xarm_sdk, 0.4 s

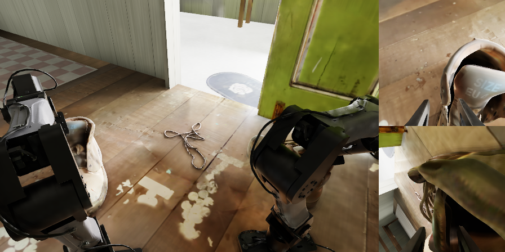R 173 -357 182, 64 15 -75, -76 -1 -65, 42. L 319 389 204, 60 31 -74, 42 -91 -4, 37. Camera -260 44 639, 79 -11 -61, -13 -99 0
right.set_servo_cartesian([172.9, -357.4, 182.3, -138.9, 6.2, -83.9])
right.set_gripper_position(390)
left.set_servo_cartesian([318.9, 388.7, 203.8, -176.8, -42.5, 22.7])
left.set_gripper_position(344)

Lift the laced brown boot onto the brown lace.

right.set_servo_cartesian([185.5, -365.5, 174.1, -138.9, 3.1, -84.7])
right.set_gripper_position(383)
left.set_servo_cartesian([334.8, 395.0, 187.4, -176.9, -42.3, 21.9])
left.set_gripper_position(338)
